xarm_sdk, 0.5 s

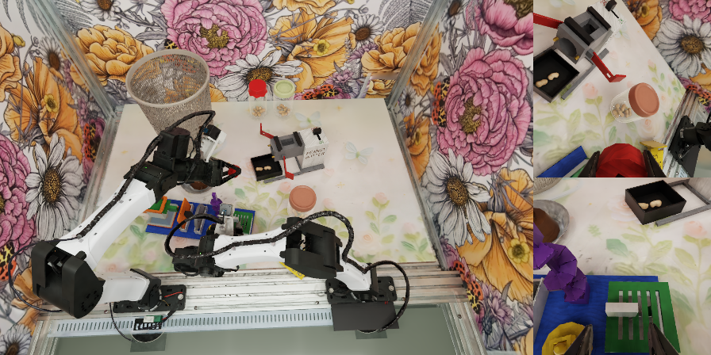R 184 71 88, 81 -15 -57, -19 -98 -1, 44. L 281 53 240, 27 -82 -51, -62 -56 56, 34. Camera -155 -19 937, 51 -2 -86, -4 -100 0
right.set_servo_cartesian([183.8, 70.9, 87.7, -179.3, -55.1, -11.3])
right.set_gripper_position(394)
left.set_servo_cartesian([281.4, 53.0, 239.7, 132.5, -40.8, -12.4])
left.set_gripper_position(301)

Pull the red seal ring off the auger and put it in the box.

right.set_servo_cartesian([202.0, 72.2, 77.3, -177.8, -55.3, -12.0])
right.set_gripper_position(388)
left.set_servo_cartesian([281.4, 53.0, 239.6, 132.5, -40.8, -12.4])
left.set_gripper_position(250)
